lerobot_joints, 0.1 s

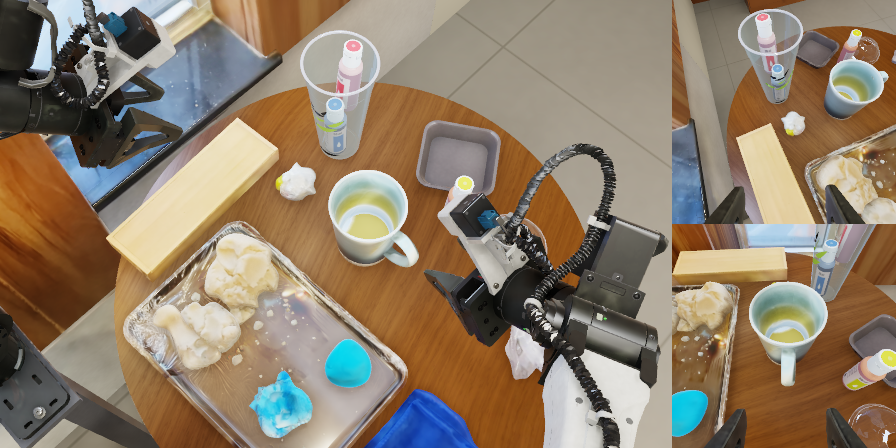R joints 21 121 99 -39 -49 -55, 418 -14 156, 3 82 -58, 100 -3 1, 49. L joints 8 58 55 -40 22 20, 301 291 242, 72 -27 -64, -35 -94 0, 49. Camera 140 -116 851, 29 29 -91, 70 -72 0
{"right_j1.pos": 20.8, "right_j2.pos": 121.3, "right_j3.pos": 99.1, "right_j4.pos": -38.8, "right_j5.pos": -48.7, "right_j6.pos": -54.6, "right_grip.pos": 52, "left_j1.pos": 8.4, "left_j2.pos": 57.9, "left_j3.pos": 54.7, "left_j4.pos": -40.4, "left_j5.pos": 22.0, "left_j6.pos": 19.7, "left_grip.pos": 52}

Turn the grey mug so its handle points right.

{"done": true}
